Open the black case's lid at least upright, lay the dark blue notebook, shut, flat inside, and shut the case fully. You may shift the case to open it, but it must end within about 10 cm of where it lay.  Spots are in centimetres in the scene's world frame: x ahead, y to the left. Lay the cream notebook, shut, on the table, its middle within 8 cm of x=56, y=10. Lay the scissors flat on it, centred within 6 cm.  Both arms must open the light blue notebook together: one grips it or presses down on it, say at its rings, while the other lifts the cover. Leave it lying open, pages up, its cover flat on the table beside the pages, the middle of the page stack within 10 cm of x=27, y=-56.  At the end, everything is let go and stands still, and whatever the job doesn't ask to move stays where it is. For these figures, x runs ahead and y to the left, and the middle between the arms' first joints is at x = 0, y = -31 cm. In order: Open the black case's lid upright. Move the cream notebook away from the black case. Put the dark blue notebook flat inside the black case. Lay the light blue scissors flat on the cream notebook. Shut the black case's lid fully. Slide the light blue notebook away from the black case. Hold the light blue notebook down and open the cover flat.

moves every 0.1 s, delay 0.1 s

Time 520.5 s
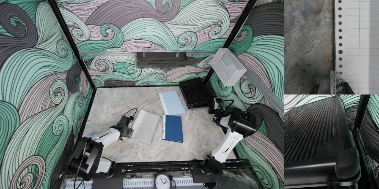C550 R645710397489528595599499512000 L472723341518590540592499461009

R492469509503501501500 L496501500500499502489
R487455510506500501500 L496501500500499502494
R486451511508500500500 L496501500500499502494
R479450508507500501500 L497490500504500500494
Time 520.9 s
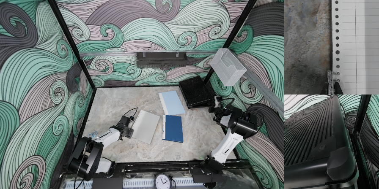C550 R642699399489523597599499512000 L471723341518590541592499461007

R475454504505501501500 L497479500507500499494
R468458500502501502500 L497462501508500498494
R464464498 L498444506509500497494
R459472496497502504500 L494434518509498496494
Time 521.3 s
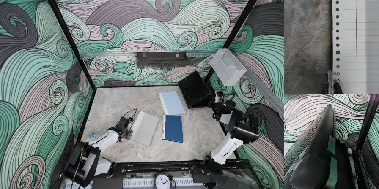C550 R634684400488516598599496513000 L468720336515591539592502461007

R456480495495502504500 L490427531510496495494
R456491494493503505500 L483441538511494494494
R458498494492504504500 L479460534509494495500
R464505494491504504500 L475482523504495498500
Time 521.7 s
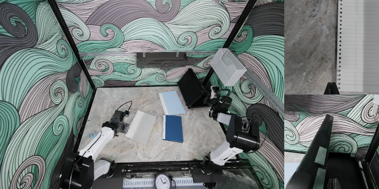C550 R619671400486512598599495515000 L462705345514587547595501470000

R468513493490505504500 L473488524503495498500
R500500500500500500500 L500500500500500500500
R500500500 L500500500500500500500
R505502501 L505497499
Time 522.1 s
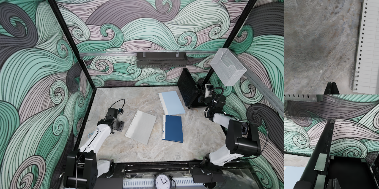C550 R612667399484510598599495516000 L457709344512590542596501472000

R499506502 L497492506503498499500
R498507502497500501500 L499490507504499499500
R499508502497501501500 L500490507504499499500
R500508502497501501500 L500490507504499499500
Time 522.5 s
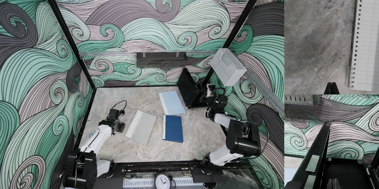C550 R612667399484509598599495516000 L457709344512590542596500473004

R496511501495501501500 L506496503504502499528
R493515500494502502500 L512502498504504500528
R492517499493502502500 L516506495504506500519
R494518498492504502500 L518506495505506500500
R496520497491504503500 L515503499506504499500
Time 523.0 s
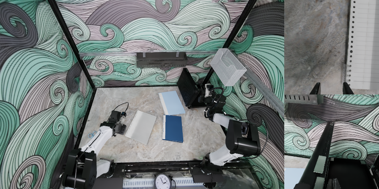C550 R609668399484511598598495517000 L460713340513591539595500468028

R497520496491504503500 L513501503507503499500
R496519495491504503500 L510501505506502499500
R496519494492504503500 L509501506506501499500
R495518493492504503500 L506502507506501499500
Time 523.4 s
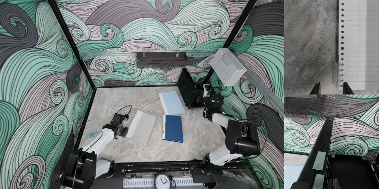C550 R607670400486515598599496515000 L463716339515590540593501465028

R495519493492504503500 L505504508505500499500
R496519493491504503500 L503504508504500499500
R496519493492504503500 L504505508504500499500
R486517492493504503500 L503505508504500499500
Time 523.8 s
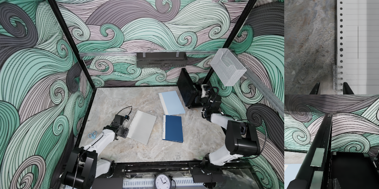C550 R604672399487518598599498513000 L463719339515590541593501464028

R475515492494503502500 L503505507504500499500
R470514491494502502500 L503505508504500499500
R472513491495503501500 L504505508504500499500
R488512486495504501500 L504502508504500499500
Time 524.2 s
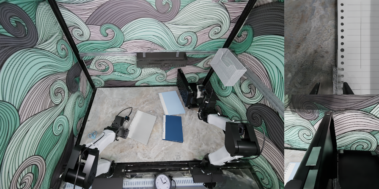C550 R594673398485519597599499516000 L463721339515590541593501464028

R500511482495505501500 L504499507504500499500
R511509481496505501500 L503496507504500499500
R515507483496504501500 L503496506503500499500
R516509485495504501500 L502496506503500499500
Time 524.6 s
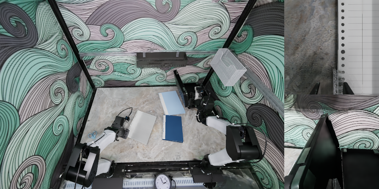C550 R593672394486519597599499514000 L463722340515590542593501464028

R516511485495503501500 L503497506503500499500
R512513486495502501500 L502497505
R510514486495501501500 L502498504
R508513487495500501500 L501499502
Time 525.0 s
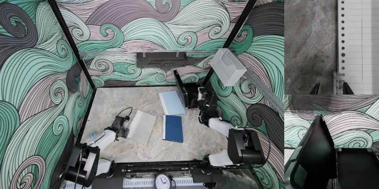C550 R598671392489518598599499511000 L464721341516589544593501464028

R508512487495500501500
R505511489495500501500
R505512489495500501500
R505513489494500501500
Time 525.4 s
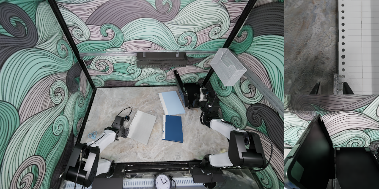C550 R599670390489518598599499511000 L464721341516588544593501464028

R506514490494500500500
R506514489495500500500
R506514488495500500500
R505514489495500500500
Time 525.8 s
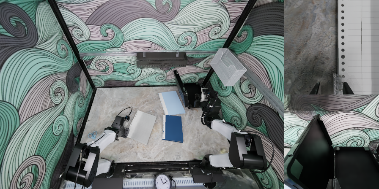C550 R601670388489519598599500511000 L464721341516588544593501464028

R504513491495500500500
R502513493495500500500
R502514494495500500500
R502514494495500500500
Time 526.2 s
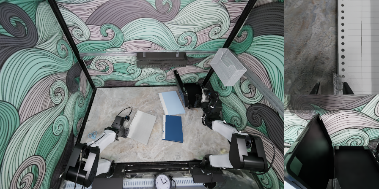C550 R601670388489519598599500511000 L464721341516588544593501464028

R502513494496500500500
R501512495496500500500
R501507497
R500502499
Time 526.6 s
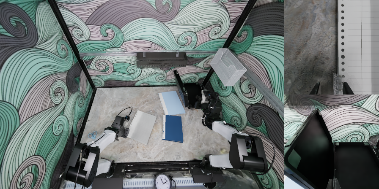C550 R602674386489523597599501511000 L464721341516588544593501464028

hold
hold
hold
R500506486499501500528 L500501497499500501500
R500512473497501500528 L501501495498500501500
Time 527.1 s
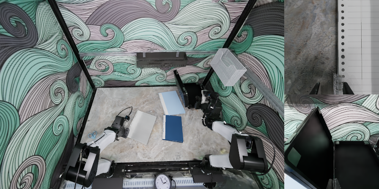C550 R602674385489523597599501511009 L464721341516588544593501464028

R501512474497501500519 L500501495
R491512477494502500500 L499502493497500501500
R479515480490502501500 L499503493497500501500
R479516482489503501500 L499502494497501501500
